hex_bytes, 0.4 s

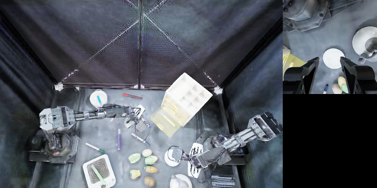R 289 941 84, 10 99 11, -28 14 -95, 41. L 24 1031 334, 47 88 9, 65 -42 63, 13. Camera 1134, 2 90 44, 100 -3 0

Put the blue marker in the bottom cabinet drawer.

80080080080080080053266D9548F37AE7FD810FFF
